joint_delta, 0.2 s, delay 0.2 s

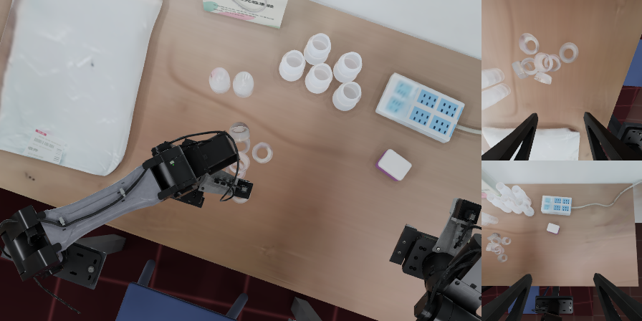R joints -14 77 99 -83 -6 -12, 280 -357 304, 48 1 -88, 0 -100 -1, 92. L joints -43 101 88 -68 2 45, 262 66 127, 8 -9 -99, -100 -4 -8, 69. Camera 208 -39 1412, 8 3 -100, 33 -94 0

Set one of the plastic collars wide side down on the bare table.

L444618593486497618499
